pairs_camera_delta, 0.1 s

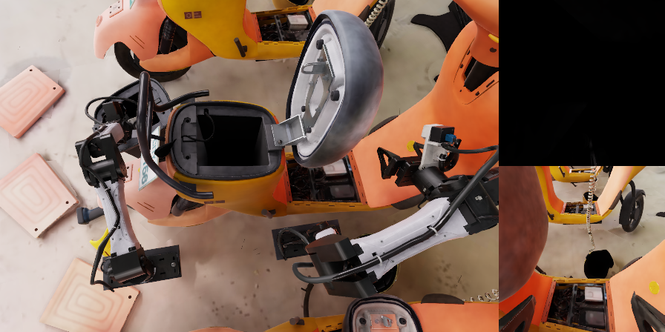R 360 -39 646, -17 -66 73, 98 -11 14, 92. L -500 -165 1173, -8 -17 98, 54 82 18, 12. Camera 1321, 8 -26 -96

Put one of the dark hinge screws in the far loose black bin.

R: position x=+0 y=+0 z=+0 | L: position x=-3 y=-1 z=+0 rotation rx=+0.2 ry=-0.6 rz=+0.1 grip=-6
